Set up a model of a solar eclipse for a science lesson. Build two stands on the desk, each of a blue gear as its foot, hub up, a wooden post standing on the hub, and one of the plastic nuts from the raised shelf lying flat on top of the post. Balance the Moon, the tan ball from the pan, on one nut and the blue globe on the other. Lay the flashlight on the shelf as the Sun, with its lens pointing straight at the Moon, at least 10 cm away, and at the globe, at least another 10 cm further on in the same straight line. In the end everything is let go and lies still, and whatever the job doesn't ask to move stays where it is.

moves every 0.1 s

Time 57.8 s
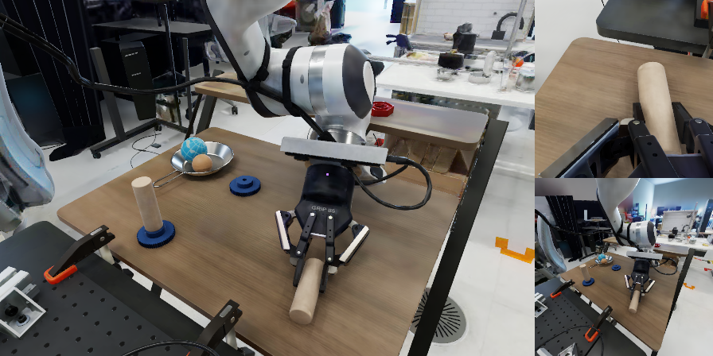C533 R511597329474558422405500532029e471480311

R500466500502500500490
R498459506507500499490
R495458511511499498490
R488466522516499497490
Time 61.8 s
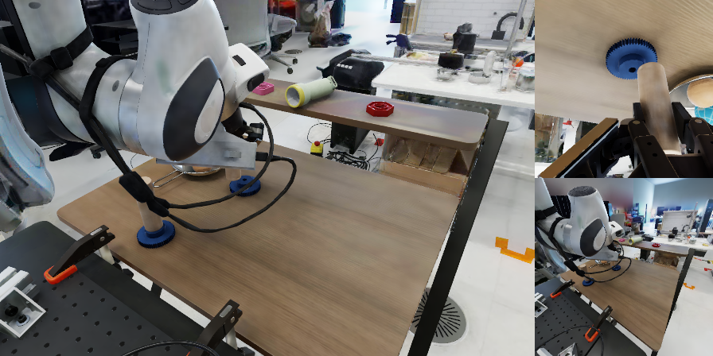C533 R481580394505582557401497513029e461446297

R518507510500499496490
R516506509
R512505507
R507503505
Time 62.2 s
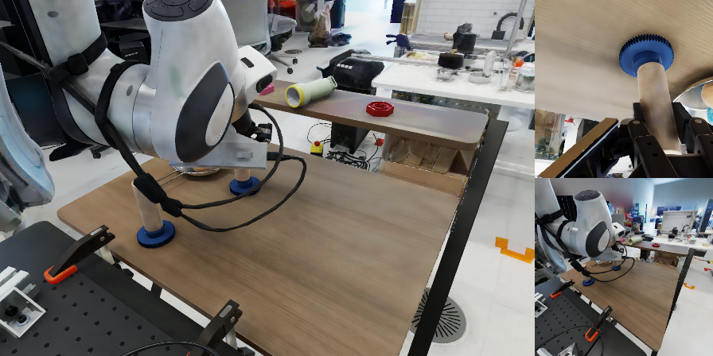C533 R485582396507582557401500512029e462448298

R503501502
hold
R499498499
R499498498
R499498498
R499498498
R499498498
R499498498
R499498498
R499498498
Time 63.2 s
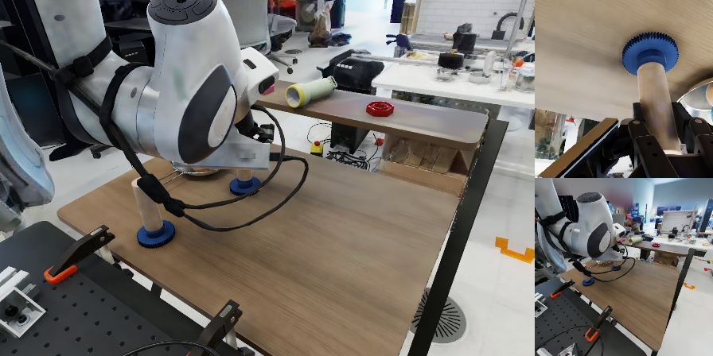C533 R486582396507582557401501512029e462448299

R499498498500500500534
R499498498500500500534
R499498498500500500534
R499499498500500501526
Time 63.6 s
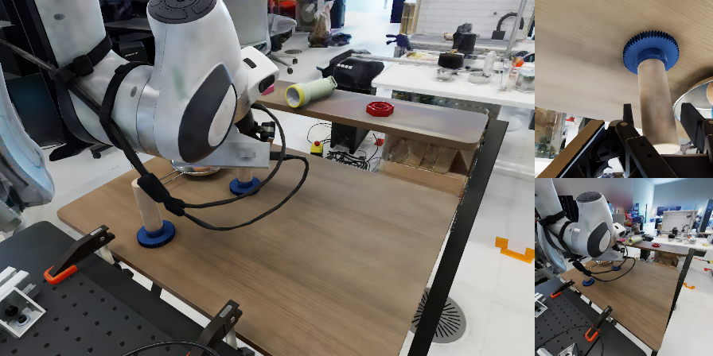C533 R486582396507582557401501512051e462448298

R498484490500500501517
R497469483500500501507
R496453476498503501500
R495443470495505502500
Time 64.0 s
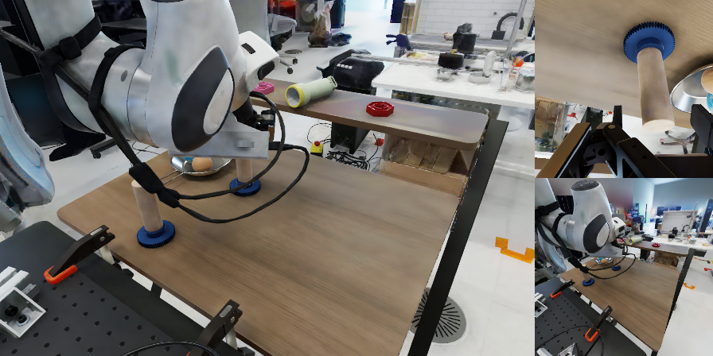C533 R486574394508581559401500513063e460443293

R496449481493507503500
R497458494492507503500
R500471513492509503500
R502479530492510503500
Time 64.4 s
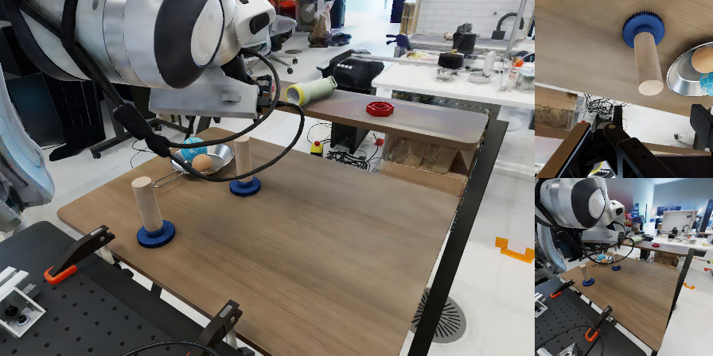C533 R485562392510585552402499520063e452433286

R506483543493511504500
R508487540495509503500
R511488542495510503500
R514491543494511503500
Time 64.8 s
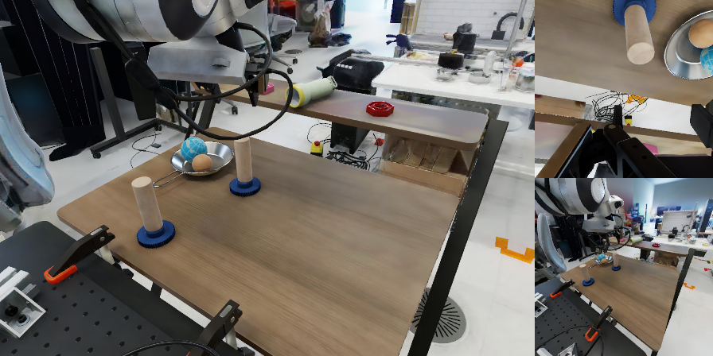C533 R485557402512588547404498528063e447432292

R516491548493513504500
R513493543495511504500
R513494546495511504500
R514497548494512505500
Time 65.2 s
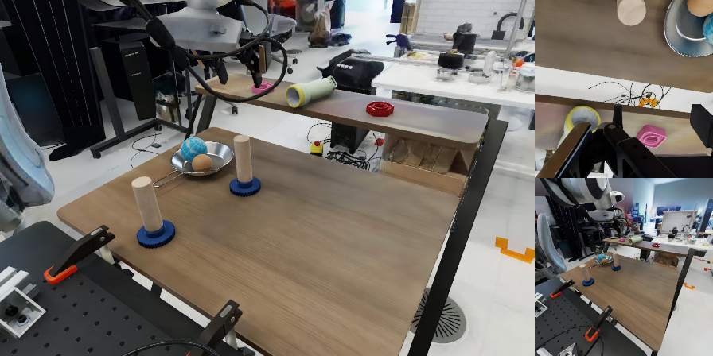C533 R487552413515590540407499537063e444433297

R516498552492514505500
R514501546494512505500
R514501548493513505500
R515503549492515506500
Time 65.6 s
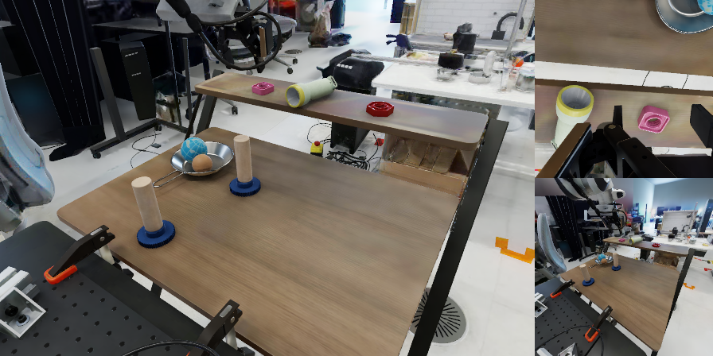C533 R488549424515593532412498547063e444438304

R516502551491517506500
R516505552491517506500
R515509548492516505500
R515513542493514504500
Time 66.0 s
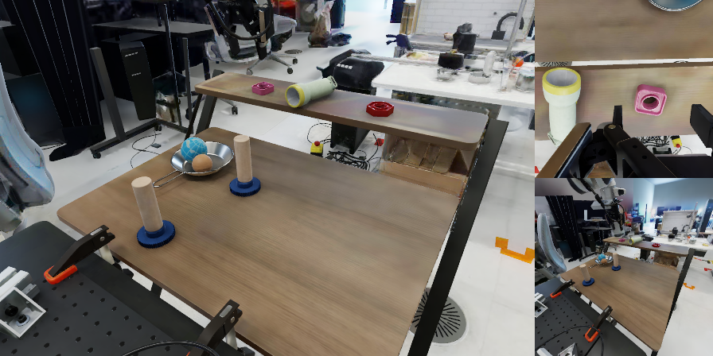C533 R490546435515596522419499559063e444445313

R515516535494512504500
R515520527496509503500
R514522521497507502500
R513523515498506502500
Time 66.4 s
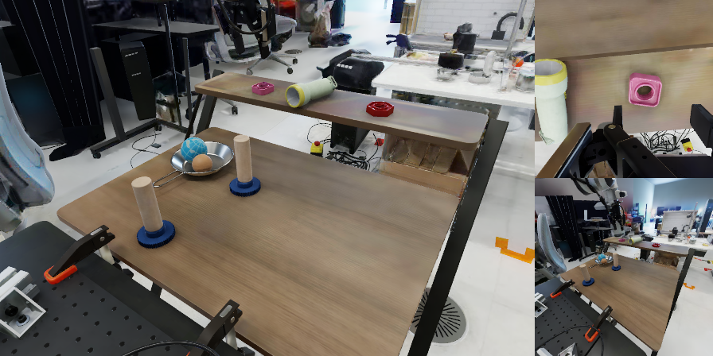C533 R491548441514597518423499563063e445453320

R511522512498505501500
R510521510498505501500
R509520509498504501500
R509519508498504501500
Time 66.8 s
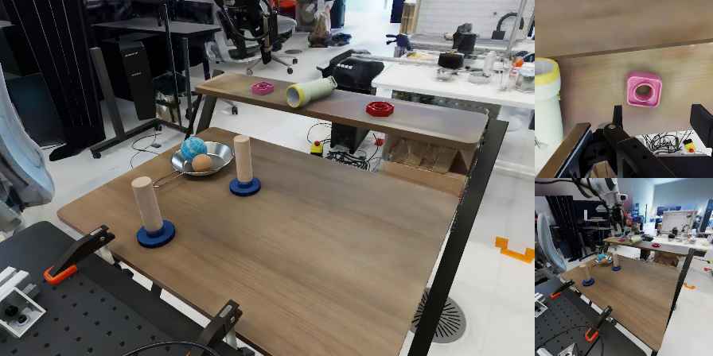C533 R492551444514597518424499564063e446457322

R509517507498504500500
R509515505498504500500
R508513503498504500500
R507512502498504500500
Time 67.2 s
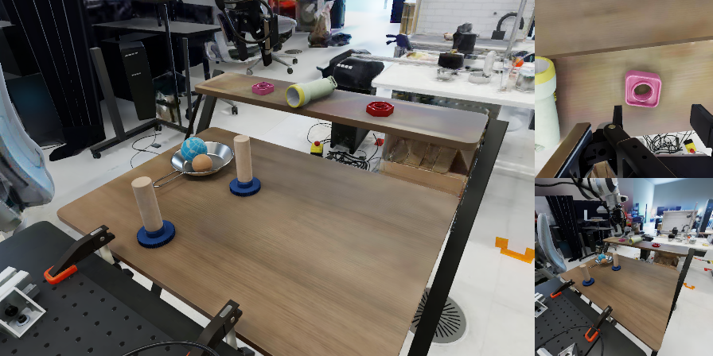C533 R492552445514597518424499565063e446459323

R507511502498503500500
R508511501498503500500
R507510502499503500500
R506506503
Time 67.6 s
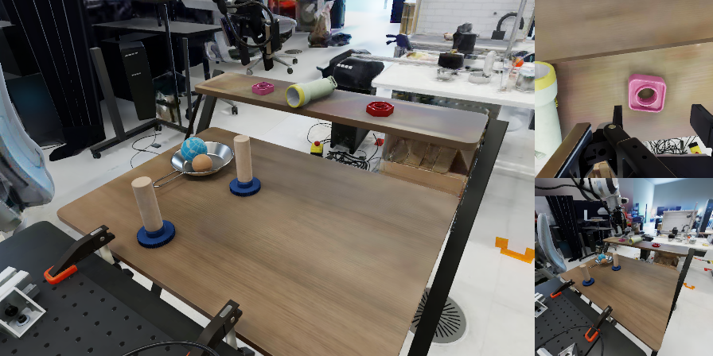C533 R493555444513598516425499567063e446461324

R505502503
R503498502
R501496501
R500497499
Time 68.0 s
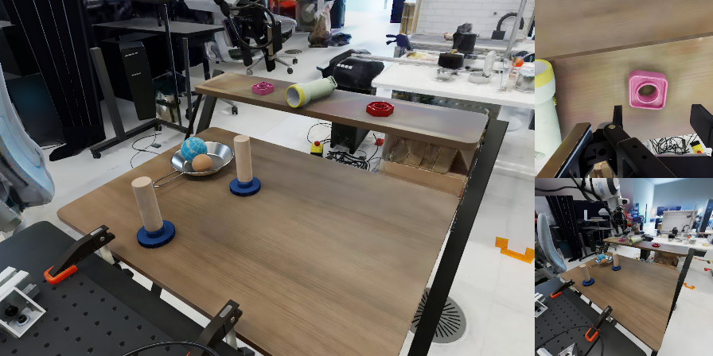C533 R494555446514598516426499567063e446463325

R500498498
R500500498
R500500497
R500500497
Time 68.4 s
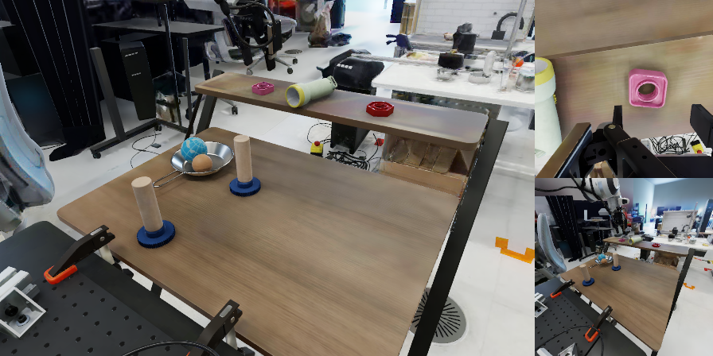C533 R494555446514598516426500567063e446463325

R499500498
R499500498
R499500498
R499500498
R499500498
R501515499
R503529501
R504531502
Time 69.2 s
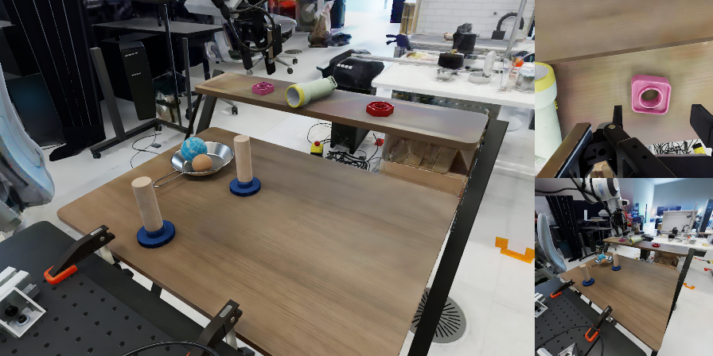C533 R494558444514598514426501567063e446464325

R505532506
R505529509
R505520511
R505512512
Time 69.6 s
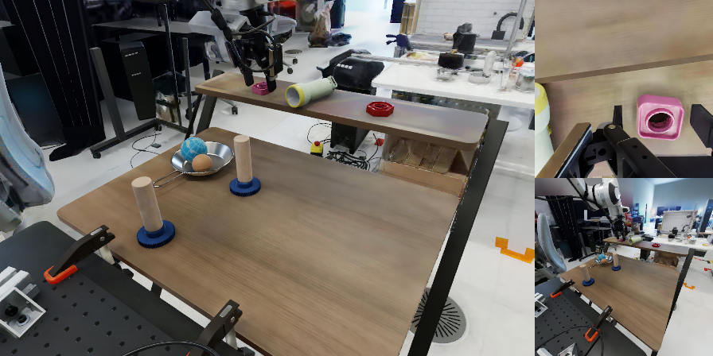C533 R494566443513598513426501567063e447467327

R505505512
R505501512503500499500
R505500512
R504501512
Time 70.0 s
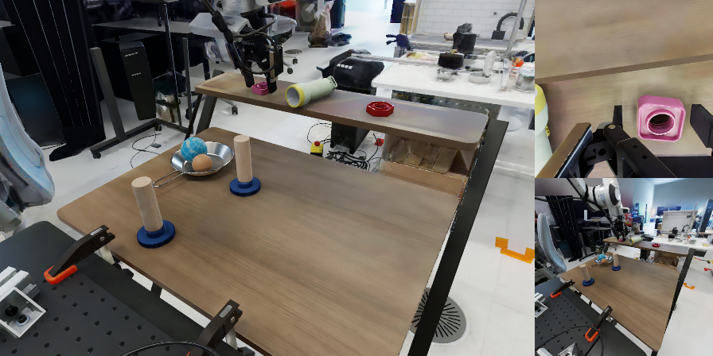C533 R495567444513598514426501567063e448468327

R504502511502500499460
R503503510502500499460
R503503507502500499460
R502502504501500500460
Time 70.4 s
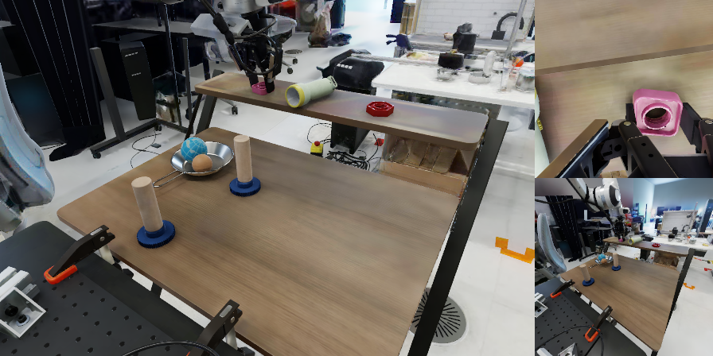C533 R495567446514598515426500567042e447470328

R502501501500500500460
R501501500500500500460
R500485499500500500460
R499469498
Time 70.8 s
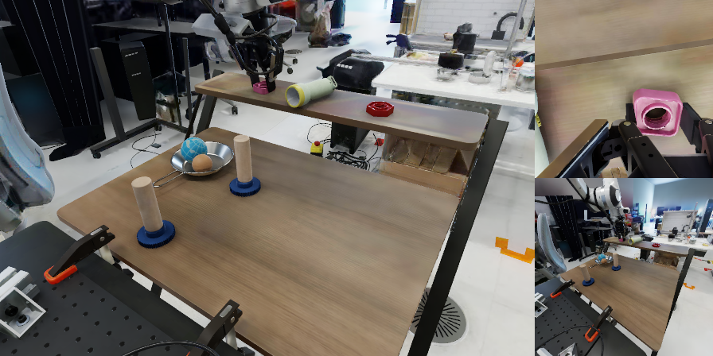C533 R496566447515598516426500568042e447470328

R498463494
R495460488498499501490
R490470471497498501490
R486480456497497502490
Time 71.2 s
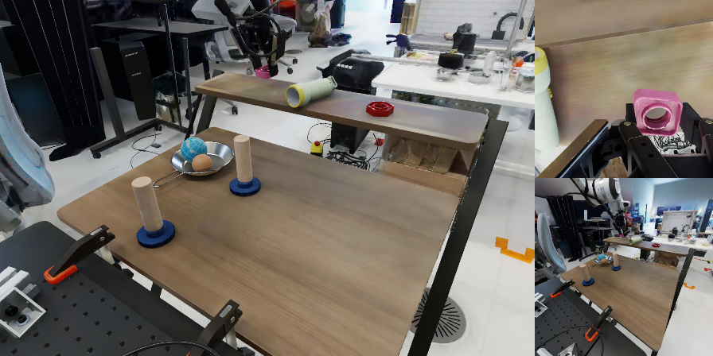C533 R497558448517597518426500568042e447466326

R483490449497497503490
R482495441498497503490
R480497436498496502490
R477498433498496502490
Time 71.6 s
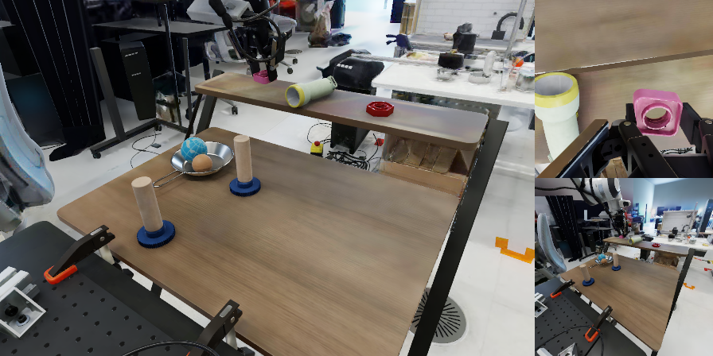C533 R497558437515597517426500567042e448456320

R476497430498496502490
R475497428498495501490
R475496428498495501490
R476496427498495501490
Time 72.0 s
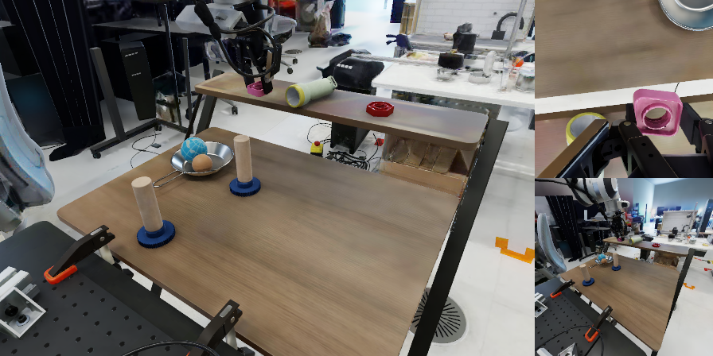C533 R494560423514597517425499566042e447446312

R476496427498494501490
R477496429498494500490
R478501435498494500490e479463466
R479504442499495500490
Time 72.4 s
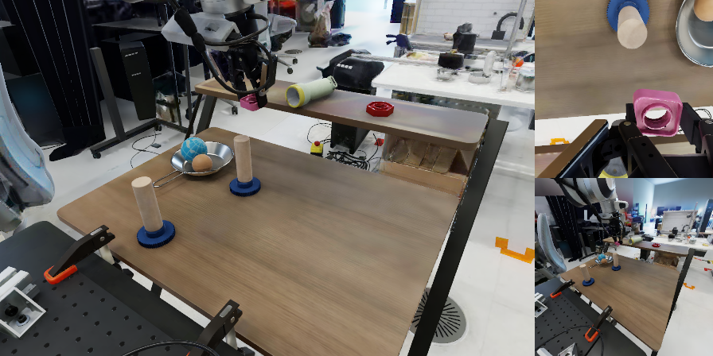C533 R491562409514598517422500563042e445439305

R481505452499496501490
R484507462499497501490
R488507470499497501490
R490507476
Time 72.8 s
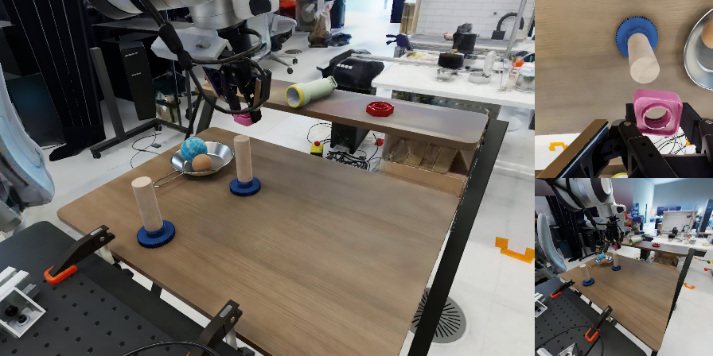C533 R488566402513598517421500562042e443436303

R492506479
R493506482
R493506483
R493507485
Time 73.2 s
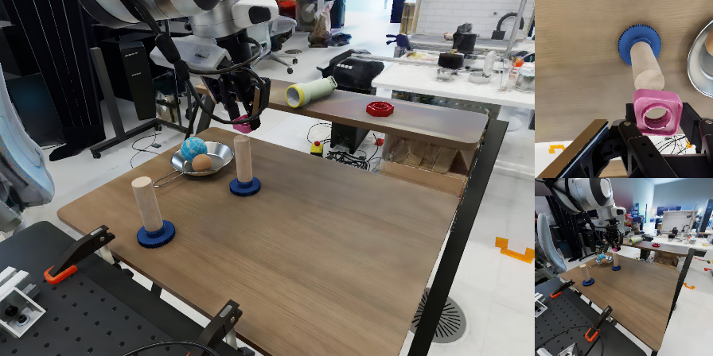C533 R488568400513598517421500562042e444436303

R493508486
R494507487
R494504488
R494502489
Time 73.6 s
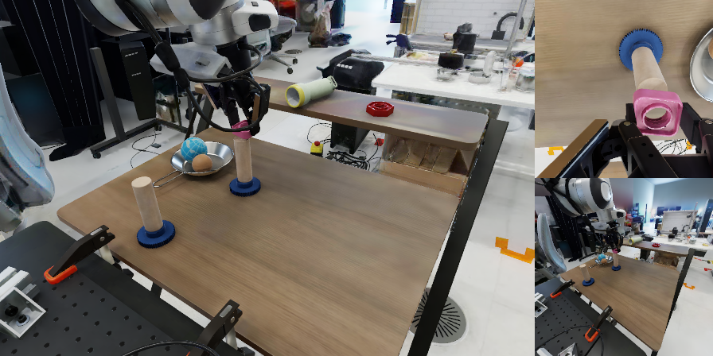C533 R488570399513598517421500562042e444437303

R495500489
R495499489
R495499489
R495498490
R496496492
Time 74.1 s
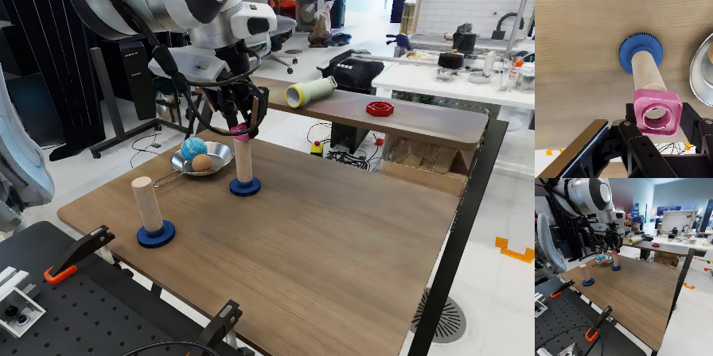C533 R487571398513598517420500561042e444437303

R497496492
R499496495
R500496497
R501497500
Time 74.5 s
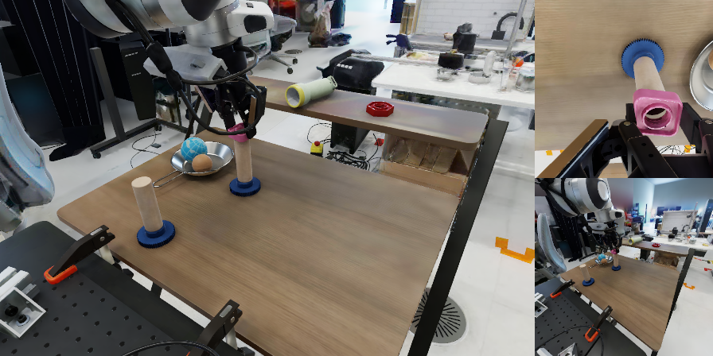C533 R486570396513598516420500560042e443436302

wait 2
R501502501
R501502501
R501502501
R500502501
R500502501
R500502502
R500502502
R500504502
R500506502
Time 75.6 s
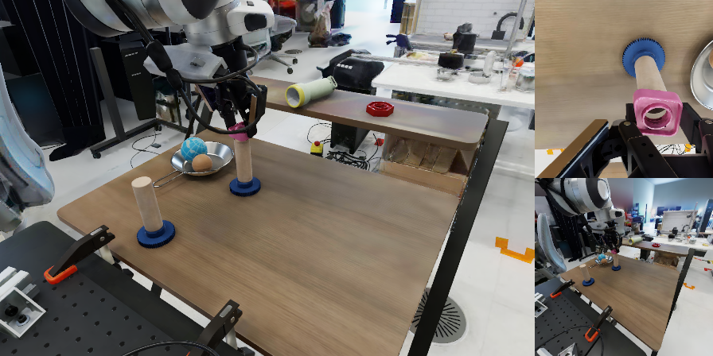C533 R486570396513598516420501560042e443435302

R500506502
R501505502
R501503503501500500529
R502502503501500500529
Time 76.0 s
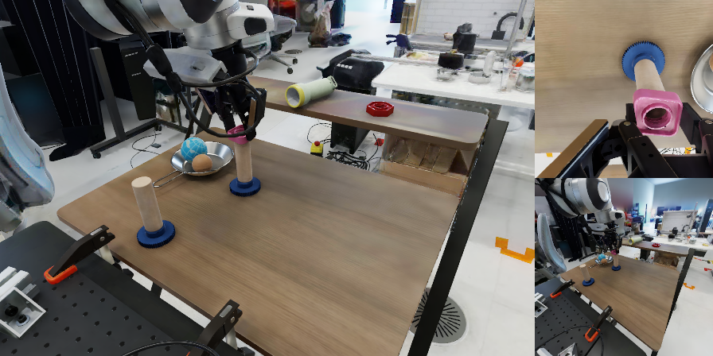C533 R486571396513598516420500560046e443436302

R502501503501500500529
R502501503500500500522
R501485501500500500513
R500469500
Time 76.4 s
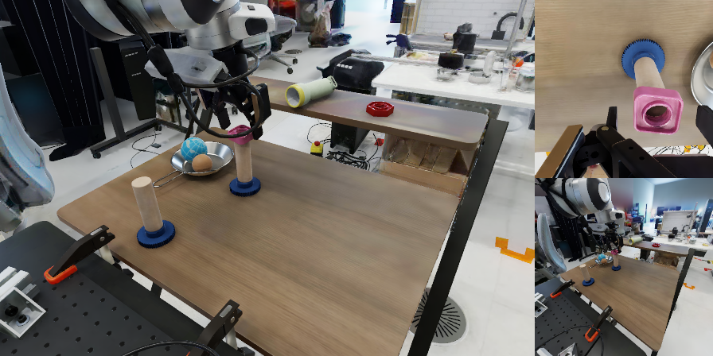C533 R486571397513598517420500560072e443436302

R502460499
R502455496500501500500
R514461496
R525469497
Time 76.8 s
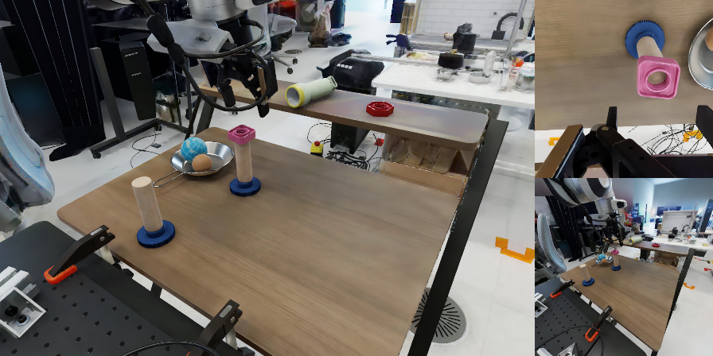C533 R491560398514597519420500560072e442433298

R530478498499501500500
R535485501
R537489504
R539491507500501502500
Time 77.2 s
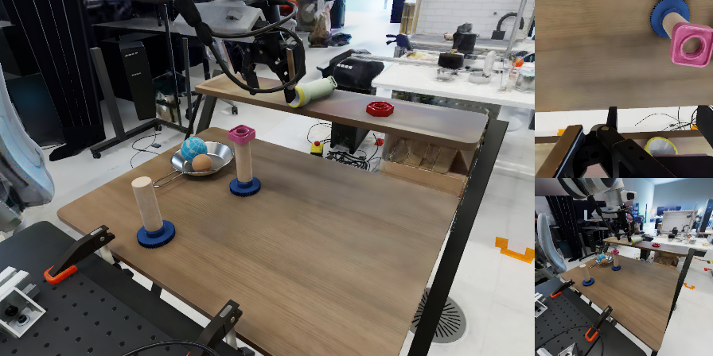C533 R503555397517597519421502561072e444433297

R542493510
R543494511500502502500
R543494511
R544493512501502502492
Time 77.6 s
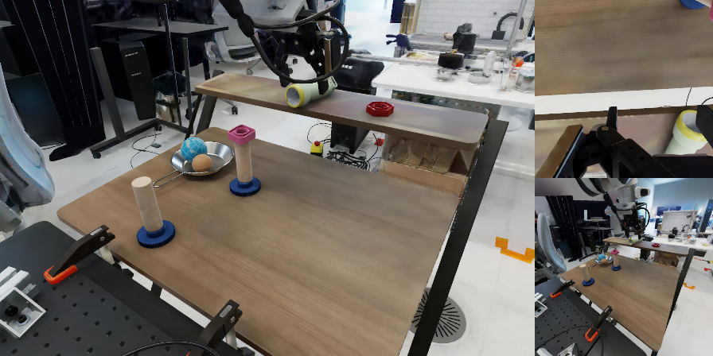C533 R517552399518596520422502562071e449437298

R544493512501502501492
R544493512501502501494
R544493512
R544493513501501502500
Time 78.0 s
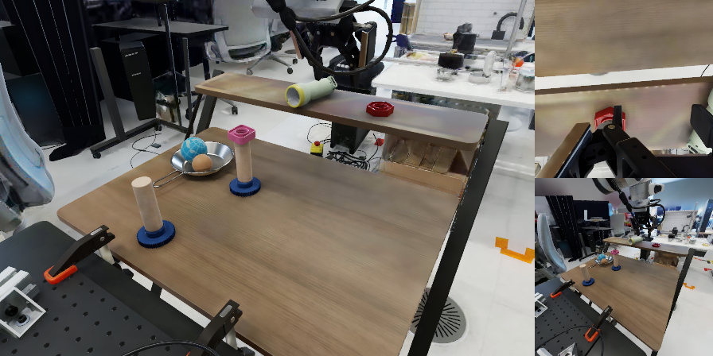C533 R531550401520596521423502564063e455442299

R544493514502501502500
R531496512
R527500511501501502500
R522503511
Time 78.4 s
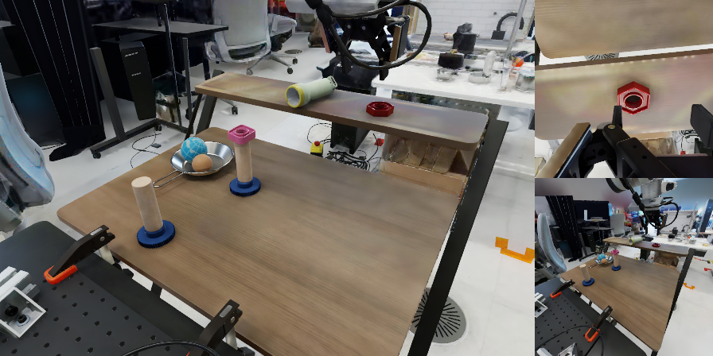C533 R542548403521595523424502565063e459447301

R520503511501501502500
R518502510
R513505509
R508507508
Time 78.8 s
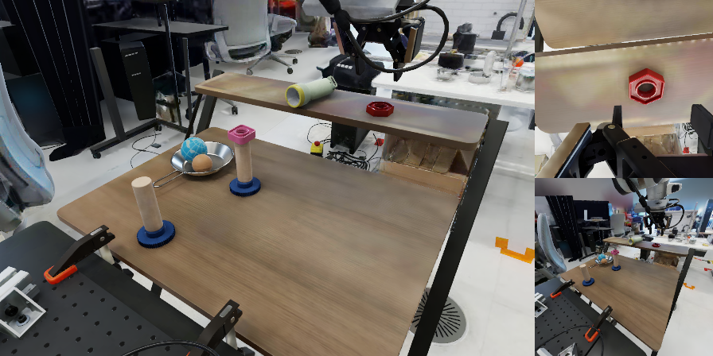C533 R548550405522595524424501565063e462452302

R504509507
R502509507
R501508506
R501508506
